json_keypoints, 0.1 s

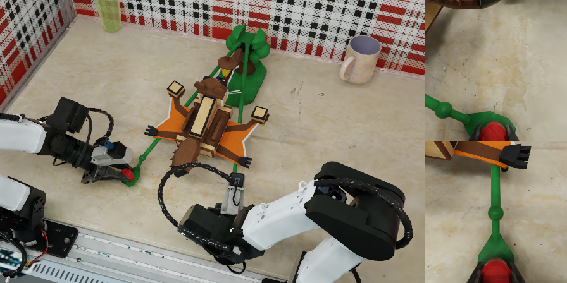R 161 -107 38, 82 15 -55, 15 -99 -5, 24. L 185 152 39, 20 -77 -61, -98 -10 -19, 24. Camera -397 -216 952, 62 17 -77, 27 -96 0
{"right": {"points": [62.4, -125.4, 104.0, 157.4, -85.4, 38.7, 163.9, -128.6, 36.5]}, "left": {"points": [160.7, 244.4, 112.2, 163.6, 150.2, 34.8, 206.2, 154.7, 43.3]}}

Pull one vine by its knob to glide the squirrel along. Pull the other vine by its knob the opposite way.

{"right": {"points": [63.8, -129.4, 101.6, 160.3, -95.2, 35.9, 165.6, -135.0, 35.3]}, "left": {"points": [160.9, 246.2, 111.9, 166.5, 153.3, 33.4, 205.8, 158.0, 41.0]}}
